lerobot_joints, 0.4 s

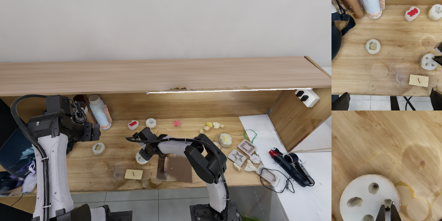R joints 45 112 71 -21 0 -3, 329 80 51, 35 35 -87, 74 -68 2, 5. L joints 13 77 100 -84 7 12, 274 291 327, 50 1 -86, 0 -100 -1, 92. Camera -127 -5 864, 69 -5 -72, -7 -100 0
{"right_j1.pos": 44.6, "right_j2.pos": 111.8, "right_j3.pos": 71.5, "right_j4.pos": -20.7, "right_j5.pos": 0.2, "right_j6.pos": -3.1, "right_grip.pos": 6, "left_j1.pos": 13.1, "left_j2.pos": 76.6, "left_j3.pos": 99.8, "left_j4.pos": -84.2, "left_j5.pos": 6.6, "left_j6.pos": 11.7, "left_grip.pos": 100}

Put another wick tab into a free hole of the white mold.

{"right_j1.pos": 44.6, "right_j2.pos": 112.0, "right_j3.pos": 71.5, "right_j4.pos": -20.7, "right_j5.pos": 0.2, "right_j6.pos": -3.1, "right_grip.pos": 20, "left_j1.pos": 13.1, "left_j2.pos": 76.6, "left_j3.pos": 99.8, "left_j4.pos": -84.2, "left_j5.pos": 6.6, "left_j6.pos": 11.7, "left_grip.pos": 100}
